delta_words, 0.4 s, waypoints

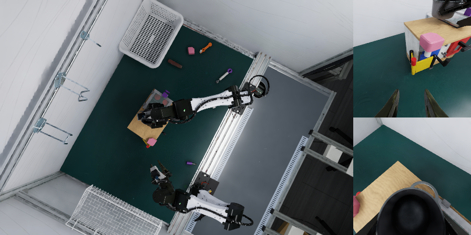R -138 1135 52, -68 72 -9, -14 0 99, 76. L -107 1194 -193, -46 43 78, 87 1 50, 40. Camera 1378, 0 100 4, 100 0 0

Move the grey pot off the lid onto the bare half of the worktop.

R left 26 down 19 near 35 ccw 1 tipleft 1 close 41 L right 0 tipaway 0 open 1
